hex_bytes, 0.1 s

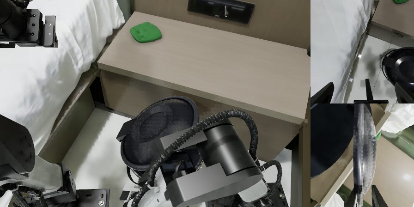R 10 649 293, -3 29 96, -54 -81 23, 21. L -276 384 461, -1 89 47, 100 0 1, 94. Camera 702, 0 80 60, 100 0 0

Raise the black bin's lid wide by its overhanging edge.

7FE87D7F580183B73BFFF800800800800800800000
